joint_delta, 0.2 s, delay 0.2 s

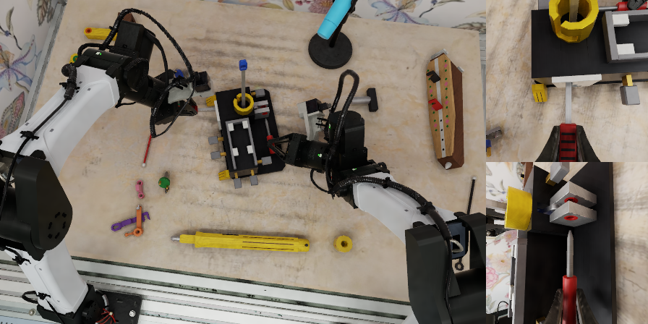R joints 20 118 59 16 -43 38, 396 -35 39, 27 82 -50, 18 -55 -81, 12. L joints -6 123 96 -50 33 65, 445 159 73, 13 -56 -82, -97 -24 1, 16. Camera 159 1 764, 25 4 -97, 13 -99 -1

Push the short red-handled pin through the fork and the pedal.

R500500500500500500488 L478507508512484473484
